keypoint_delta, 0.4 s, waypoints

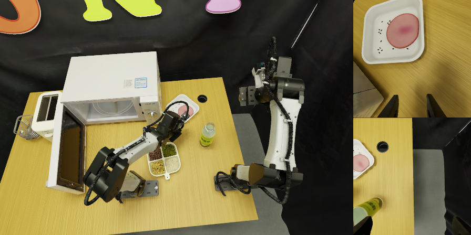R 289 638 427, -2 88 48, 100 -1 5, 94. L -26 872 412, 24 78 58, 66 30 -69, 33. Camera 954, -2 88 47, 100 2 0

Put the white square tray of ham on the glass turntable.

R500500500 L536523521504484526500468528
